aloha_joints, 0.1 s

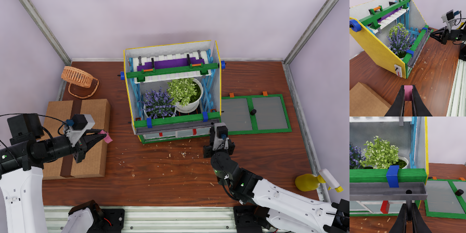R joints 53 65 23 21 46 16, 281 -129 163, 96 9 -26, 10 -100 0, 10. L joints 20 61 67 -73 60 65, 232 232 284, 47 -75 -47, -85 -53 -1, 12. Camera 9 11 875, 42 0 -91, -2 -100 -1
[0.356, 1.064, 1.164, -1.275, 1.042, 1.140, 0.12, 0.916, 1.141, 0.394, 0.366, 0.794, 0.285, 0.10]

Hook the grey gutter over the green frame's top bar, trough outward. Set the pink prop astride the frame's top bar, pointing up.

[0.356, 1.064, 1.164, -1.275, 1.042, 1.140, 0.00, 0.914, 1.154, 0.373, 0.406, 0.787, 0.283, 0.00]
